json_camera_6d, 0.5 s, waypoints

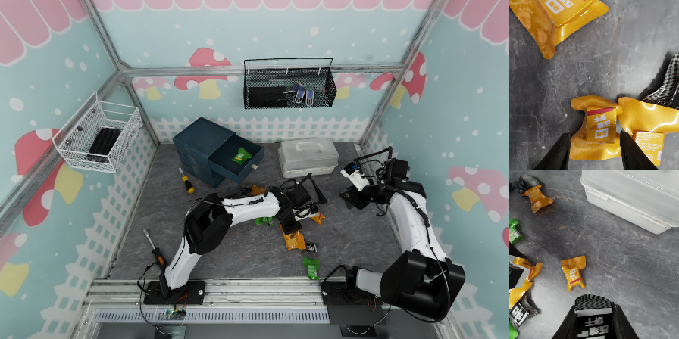R 336 89 793, -39 9 92, 80 -47 39, 30. L 148 226 866, 31 54 79, 27 74 -61, 48. Camera 859, 0 -63 -78
{"right": {"position": [0.336, 0.089, 0.793], "rotation": [-0.463, -0.880, -0.105, 0.797, -0.466, 0.385], "gripper": 0.030}, "left": {"position": [0.148, 0.226, 0.866], "rotation": [0.912, -0.401, -0.080, 0.272, 0.742, -0.612], "gripper": 0.048}}

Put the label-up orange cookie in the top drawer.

{"right": {"position": [0.336, 0.089, 0.793], "rotation": [-0.463, -0.880, -0.105, 0.797, -0.466, 0.385], "gripper": 0.000}, "left": {"position": [0.159, 0.242, 0.891], "rotation": [0.921, -0.378, -0.093, 0.248, 0.754, -0.608], "gripper": 0.048}}
